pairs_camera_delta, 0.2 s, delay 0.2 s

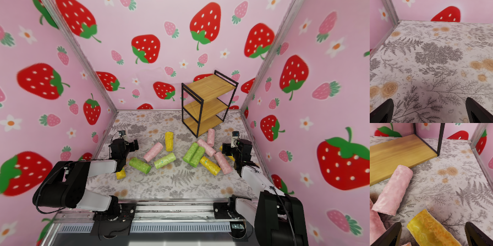R 290 134 778, 4 -28 96, 100 -2 -5, 78. L -381 124 827, -18 -36 91, 98 -11 15, 94. Camera 799, 0 -64 -77

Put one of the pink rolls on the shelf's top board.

R: position x=-14 y=+82 z=-54 rotation rx=-19.7 ry=-5.5 rz=-13.3
